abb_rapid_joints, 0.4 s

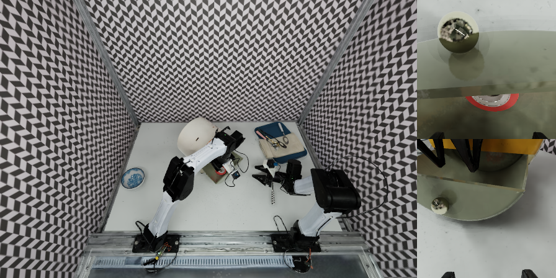R joints -4 99 24 40 -66 -31, 313 -175 71, 40 88 -25, 91 -42 -3, 51. L joints -44 128 118 -75 -9 100, 344 8 96, 16 6 -99, -59 81 -5, 63. Camera -115 65 882, 63 1 -78, 0 -100 -1
T_ROB_R: MoveAbsJ [-4.4,98.8,24.3,40.4,-66.0,-30.5], vmax, fine, tool0;
T_ROB_R: g_MoveTo 51.2;
T_ROB_L: MoveAbsJ [-44.4,128.3,118.1,-75.2,-9.2,99.5], vmax, fine, tool0;
T_ROB_L: g_MoveTo 62.8;

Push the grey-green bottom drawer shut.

T_ROB_R: MoveAbsJ [5.7,93.1,11.1,59.5,-51.8,-18.2], vmax, fine, tool0;
T_ROB_R: g_MoveTo 52.1;
T_ROB_L: MoveAbsJ [-49.1,112.8,105.7,-69.8,-14.9,94.5], vmax, fine, tool0;
T_ROB_L: g_MoveTo 72.3;
